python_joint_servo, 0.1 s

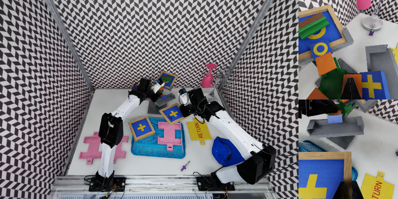R joints 25 84 81 -46 0 -1, 362 -134 235, 57 27 -77, 44 -90 1, 13. L joints -25 124 110 -23 25 19, 515 -13 195, 48 -69 -55, -83 -56 -2, 0. Camera -107 58 905, 63 1 -78, -1 -100 -1
right.servo_j([0.439, 1.473, 1.410, -0.808, -0.006, -0.022])
right.gripper.move(0.013)
left.servo_j([-0.432, 2.156, 1.912, -0.394, 0.433, 0.327])
left.gripper.move(0.000)

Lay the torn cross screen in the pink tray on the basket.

right.servo_j([0.574, 1.356, 1.257, -0.739, 0.216, 0.200])
right.gripper.move(0.000)
left.servo_j([-0.435, 2.164, 1.907, -0.407, 0.432, 0.322])
